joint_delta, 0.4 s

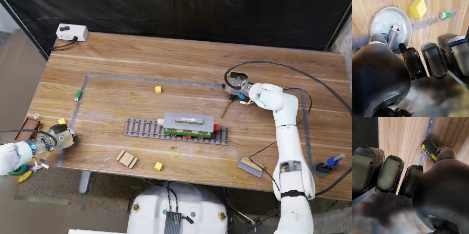R joints -17 -23 -18 -63 -126 51 -10, 720 -211 50, 31 -18 -93, -57 -82 -4, 41, tips 33 -132 245, 35 -184 246, 32 -137 144, 51 -142 133, 63 -144 118. L joints 98 78 -15 -88 87 -24 31, 420 502 25, 41 32 -86, 71 -70 8, 25, tips -41 148 234, -41 181 234, -17 148 143, 1 156 132, 19 161 122. Camera 32 1 1135, 43 4 -90, 9 -100 0

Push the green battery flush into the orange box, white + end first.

R500500500500500500500502t500499500i500501500 L492462424457415429361503t500500500i500500500
